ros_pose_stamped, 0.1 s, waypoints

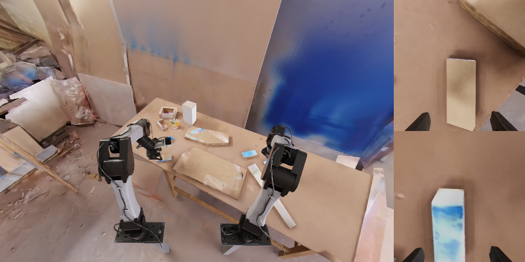R 349 -440 53, 12 -34 -93, -92 -39 2, 65. L 383 201 55, 8 -37 -93, -98 -22 1, 62. Camera -129 -34 835, 66 2 -75, 2 -100 -1
right_pose: {position: {x: 0.3486, y: -0.4401, z: 0.0528}, orientation: {x: 0.822, y: -0.539, z: 0.146, w: 0.109}}
right_gripper: {position: 0.0652}
left_pose: {position: {x: 0.3834, y: 0.2010, z: 0.0547}, orientation: {x: 0.767, y: -0.613, z: 0.147, w: 0.123}}
left_gripper: {position: 0.0617}

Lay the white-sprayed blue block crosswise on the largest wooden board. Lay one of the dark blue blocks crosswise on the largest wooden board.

right_pose: {position: {x: 0.3560, y: -0.4432, z: 0.0322}, orientation: {x: 0.823, y: -0.537, z: 0.150, w: 0.106}}
right_gripper: {position: 0.0646}
left_pose: {position: {x: 0.3833, y: 0.1958, z: 0.0339}, orientation: {x: 0.767, y: -0.613, z: 0.145, w: 0.123}}
left_gripper: {position: 0.0612}
